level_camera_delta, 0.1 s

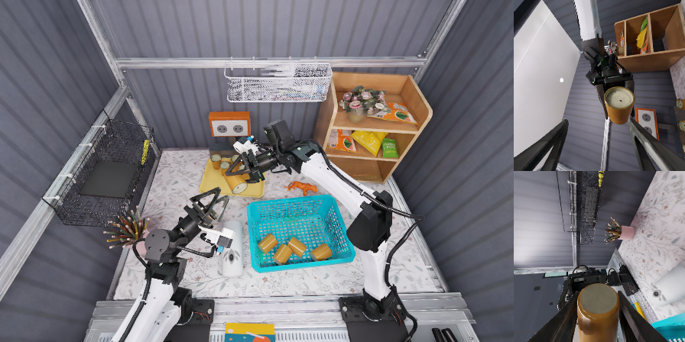R -81 548 430, -92 27 -30, 21 96 20, 49. L -104 532 350, 70 -31 64, 12 94 32, 78. Camera 873, -1 77 63, 100 1 0

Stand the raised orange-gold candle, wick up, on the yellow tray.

R497474496508496510456 L499504502497499498499
